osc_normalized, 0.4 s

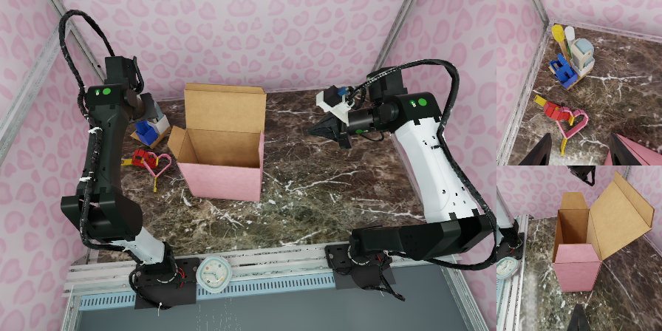R 241 -143 344, 22 86 -46, 97 -24 1, 0. L 406 329 289, 59 16 -79, 25 -97 -2, 53. Camera -164 39 869, 52 -2 -85, -8 -100 -3

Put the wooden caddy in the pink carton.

[-0.003, 0.000, 0.000, 0.000, 0.000, 0.000, 1.00, 0.477, 0.196, -0.202, -0.009, -0.006, 0.268, -0.17]
